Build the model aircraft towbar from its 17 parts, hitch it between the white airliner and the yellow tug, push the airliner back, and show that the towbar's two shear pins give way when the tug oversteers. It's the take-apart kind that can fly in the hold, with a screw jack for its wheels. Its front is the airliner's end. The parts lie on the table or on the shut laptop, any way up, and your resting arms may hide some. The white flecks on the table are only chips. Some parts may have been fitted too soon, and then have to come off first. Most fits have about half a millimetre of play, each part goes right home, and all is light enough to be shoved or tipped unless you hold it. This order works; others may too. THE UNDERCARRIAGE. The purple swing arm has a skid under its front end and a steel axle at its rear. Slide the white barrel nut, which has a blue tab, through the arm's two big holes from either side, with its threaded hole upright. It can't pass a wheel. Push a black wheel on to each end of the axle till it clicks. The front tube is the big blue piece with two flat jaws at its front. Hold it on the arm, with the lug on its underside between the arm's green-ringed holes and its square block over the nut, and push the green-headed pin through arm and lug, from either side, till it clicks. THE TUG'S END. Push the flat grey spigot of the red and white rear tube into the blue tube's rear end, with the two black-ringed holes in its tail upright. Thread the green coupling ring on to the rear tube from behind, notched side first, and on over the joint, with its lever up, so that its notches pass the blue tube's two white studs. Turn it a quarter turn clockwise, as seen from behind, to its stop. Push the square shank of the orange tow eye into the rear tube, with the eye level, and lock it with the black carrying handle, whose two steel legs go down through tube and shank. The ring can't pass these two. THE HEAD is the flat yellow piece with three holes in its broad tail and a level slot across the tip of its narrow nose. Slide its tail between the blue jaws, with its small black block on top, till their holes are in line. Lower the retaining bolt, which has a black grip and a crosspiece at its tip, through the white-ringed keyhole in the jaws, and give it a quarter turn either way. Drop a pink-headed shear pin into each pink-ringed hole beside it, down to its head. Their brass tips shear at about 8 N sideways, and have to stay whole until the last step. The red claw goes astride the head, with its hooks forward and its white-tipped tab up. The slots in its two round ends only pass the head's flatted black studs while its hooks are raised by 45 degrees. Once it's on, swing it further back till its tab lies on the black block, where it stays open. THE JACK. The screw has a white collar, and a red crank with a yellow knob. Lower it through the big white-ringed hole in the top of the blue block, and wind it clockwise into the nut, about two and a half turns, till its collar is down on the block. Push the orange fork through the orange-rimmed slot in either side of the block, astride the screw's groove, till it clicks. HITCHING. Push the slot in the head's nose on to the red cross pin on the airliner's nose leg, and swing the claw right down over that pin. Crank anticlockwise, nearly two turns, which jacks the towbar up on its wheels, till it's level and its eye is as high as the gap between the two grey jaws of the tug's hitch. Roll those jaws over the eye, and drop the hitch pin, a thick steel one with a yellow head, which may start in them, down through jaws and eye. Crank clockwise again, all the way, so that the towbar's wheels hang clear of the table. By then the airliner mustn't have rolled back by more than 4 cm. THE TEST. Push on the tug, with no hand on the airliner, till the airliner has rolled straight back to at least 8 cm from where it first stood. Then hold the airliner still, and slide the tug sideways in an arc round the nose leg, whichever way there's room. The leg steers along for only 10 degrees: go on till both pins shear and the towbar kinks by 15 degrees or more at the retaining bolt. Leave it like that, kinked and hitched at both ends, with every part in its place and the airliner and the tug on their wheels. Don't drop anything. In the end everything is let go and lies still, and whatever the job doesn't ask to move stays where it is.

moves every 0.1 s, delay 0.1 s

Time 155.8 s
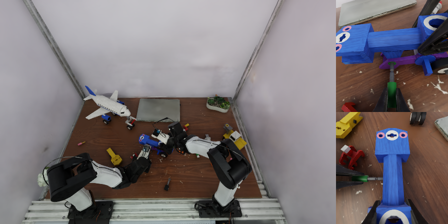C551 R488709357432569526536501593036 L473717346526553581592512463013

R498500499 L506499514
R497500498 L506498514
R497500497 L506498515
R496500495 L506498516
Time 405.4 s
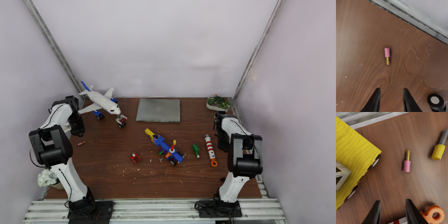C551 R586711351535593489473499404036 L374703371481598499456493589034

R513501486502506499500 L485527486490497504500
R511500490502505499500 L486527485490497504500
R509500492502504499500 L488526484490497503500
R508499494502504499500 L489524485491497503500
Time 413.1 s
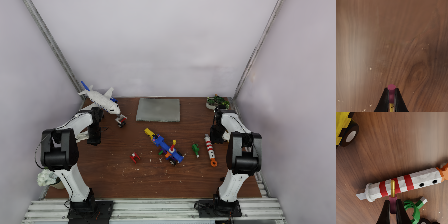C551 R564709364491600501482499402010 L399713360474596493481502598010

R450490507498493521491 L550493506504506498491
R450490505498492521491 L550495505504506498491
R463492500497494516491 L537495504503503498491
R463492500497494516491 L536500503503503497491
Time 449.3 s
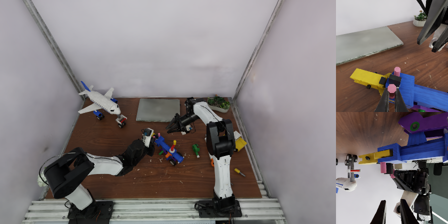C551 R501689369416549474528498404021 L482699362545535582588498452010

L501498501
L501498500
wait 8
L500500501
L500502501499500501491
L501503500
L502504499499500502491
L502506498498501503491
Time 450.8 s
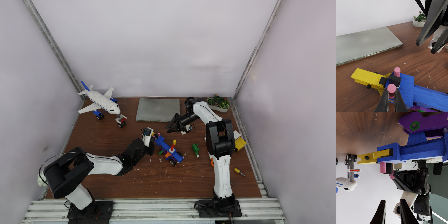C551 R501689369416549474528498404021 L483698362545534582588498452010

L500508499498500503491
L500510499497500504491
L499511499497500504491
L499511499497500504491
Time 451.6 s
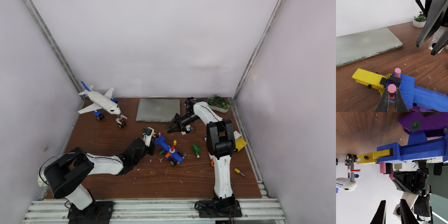C551 R501689369416549474528498404021 L483698363545535582588498452010

L498510498497500503491
L498508498498500503491
L499505498
L499504499
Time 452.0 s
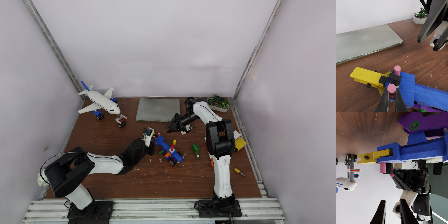C551 R501689369416549474528498404021 L483700363545537582588499452010

L499502499
hold
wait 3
L500501500500500500514
L500501500500500500512
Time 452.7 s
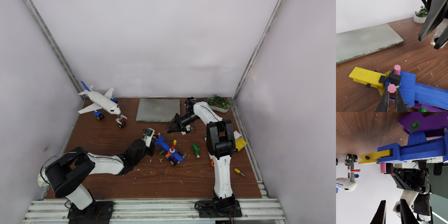C551 R501689369416549474528498404021 L483701362544538581588500452011

L500501500500500500509
hold
hold
hold
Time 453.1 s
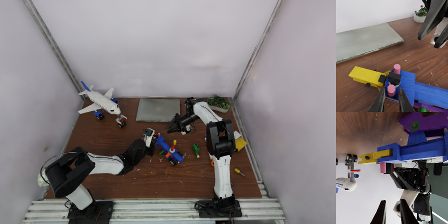C551 R501689369416549474528498404021 L483701362544538581588500452021

hold
hold
hold
hold
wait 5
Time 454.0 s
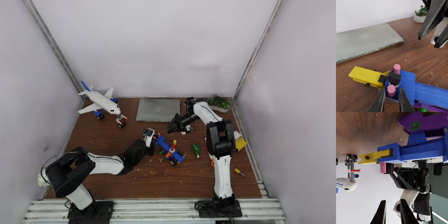C551 R501689369416549474528498404021 L483701362544538581588500452021

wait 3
R499499497504498499500 L495502492498500501500
R499499495508495498500 L491503485495500503500
R499498492512493497500 L486504479494500504500
R500498490515492497500 L484501476493499504500
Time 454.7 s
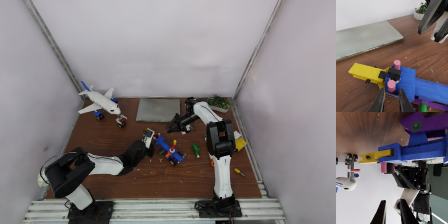C551 R501689369417549475529500404021 L482702360544540580587501451021

R499497486518489496500 L486498484486498503500
R498497483521487495500 L487498491479496503500
R499497483523485494500 L488497498474495503500
R500497483524484494500 L486496501472494503500
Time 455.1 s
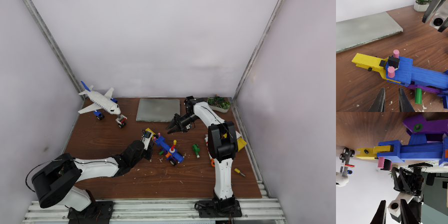C551 R500686365421556476539517410021 L479700357542552574588497452021

R502498484525484494500 L482502497470493503500
R503499484525484494500 L480507492469492503500
R503500484524484493500 L480513489470492502500
R503499486525483493500 L480517489470491502500
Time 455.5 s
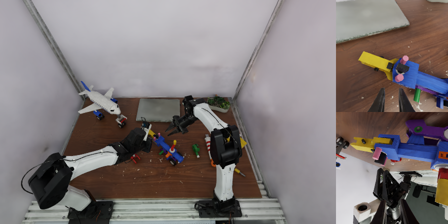C551 R501683361425563478551532420021 L477697360538566565591488459021

R504499487525483493500 L479523488469490502505
R505500487524483493500 L479524486469489502505
R506500487524483493507 L479520484470489501507
R506500488524482493507 L480516483471488501500
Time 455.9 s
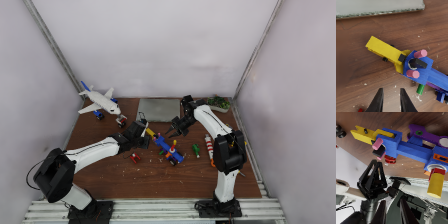C551 R501681356431571482563545437022 L472702360532581549594480472027

R506501489525482493507 L480513483471487501506
R506502490525482493500 L480511481471487501500
R506504491525482493505 L479509479471486501507
R506505493525482492500 L479508477471485501505
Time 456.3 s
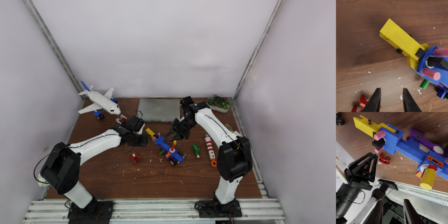C551 R503680351437577487574553459031 L468705358528591532596475488034

R506508495525482492505 L480505476471485501507
R506509496526482492500 L480503476471485501500
R507511497526482492500 L481501475471484501507
R506511498526482492500 L481499474471484501500
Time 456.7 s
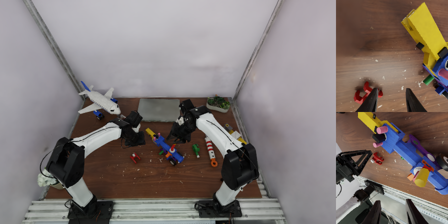C551 R505681347443582494582555483036 L463706356525596514596474506043

R506512500526482492506 L482499473471483501506
R506513501526482492506 L483499473471483501500
R507515501526482492506 L484500473471482501507
R506515502526482491500 L485500473471482501505
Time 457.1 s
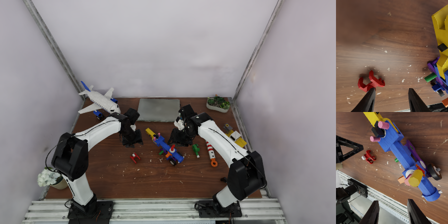C551 R507684344449586502586551508042 L460707354526597498594476525051

R506515503526482491505 L486500473471482501506
R506514504526482491500 L486500473471482501500
R507514504526482491505 L487500474471482501500
R507514504526482490500 L488501474471482501500
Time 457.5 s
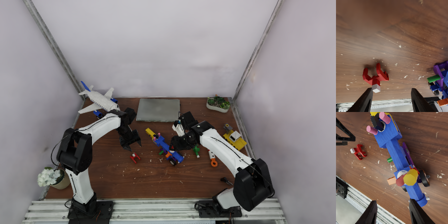C551 R510689341454588511585541532047 L456709351528594482588482544058

R507513504526482490500 L489502476472482501500
R508513505526483490500 L489503478473483502500
R508513505526483489500 L491498480479487502500
R508512506525484490500 L494494482484491502500
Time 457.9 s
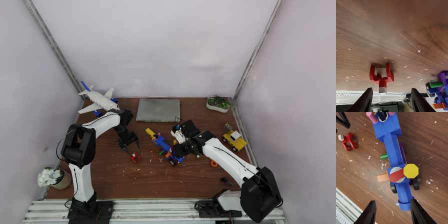C551 R513694339458589521581525554049 L454712349532589469581491558058

R504507508520488492500 L497490483488494501500
R503505508516491494500 L497490484489495502500
R501504507513493495500 L496491485490496502500
R502506503511494495500 L496491485490496502500
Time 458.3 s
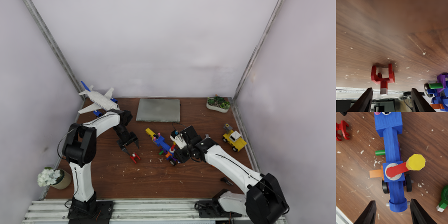C551 R515697338461588529575511566049 L454713349534588466578494562058

R503506502509494496500 L496492486491497502500
R503505502509495496500 L496494488493498502500
R503505502509495496500 L497496490495499501500
R501504503507497497500 L498498493496500501500
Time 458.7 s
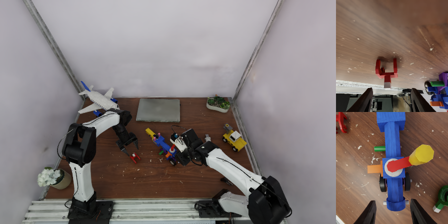C551 R516699336463587531571505570049 L453711346534586462577498564058

R499502504506498498500 L499499496
R498501506505499499500
R499501505505499499500
R499501505504499499500
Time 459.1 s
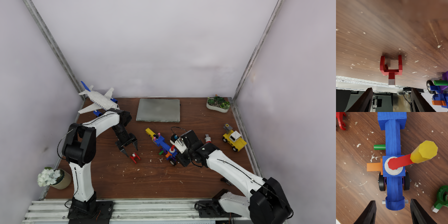C551 R517699336463587532570503571049 L453710345533585460577501564058

R499501505504499499500
R499500504504499499500
R499500503
hold
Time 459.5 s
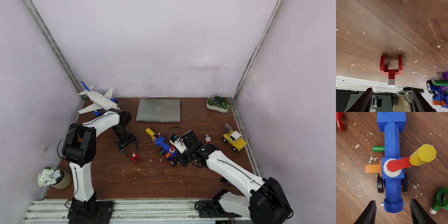C551 R516700337464587535570500572049 L453710345533585460577501564058

hold
hold
hold
hold
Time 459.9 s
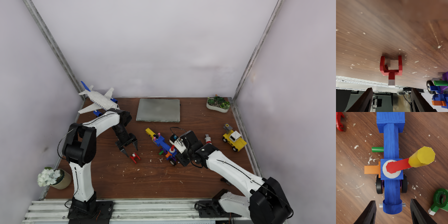C551 R516700338464586536569499572049 L453710345533585459577501564058

R496506504 L503508503503496498500
R492511508501501501500 L506514505504493497500
R491512509 L506516504503493497500
R493515508 L506513502503493498500
R494513508 L506510501502494498500
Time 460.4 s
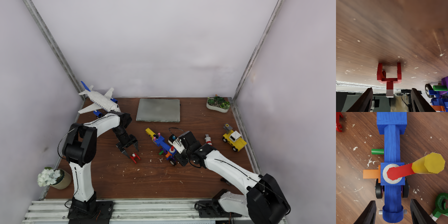C551 R515702339464586537569498573049 L454714345536585462574499567058

R495513506 L505509497501494499500
R495513504498501500500 L505507497501495499500
R497512503 L504505496501497499500
R498512502497501499500 L504504495
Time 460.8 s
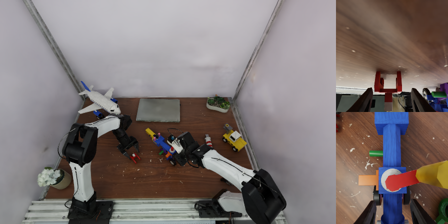C551 R513705340463585537569498573049 L454718345537585463571499570058

R498512500497501499500 L503503493500499499500
R499512500497501499500 L503502493
R499509500497501499500 L504500495
R500507500 L504499496
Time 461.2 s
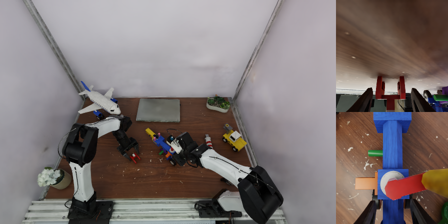C551 R513708341464586536568498573049 L454720344538585463570500571058

R500506500 L503498497
R500505500 L503498496
R500504500 L502498496
R500505500 L502497497
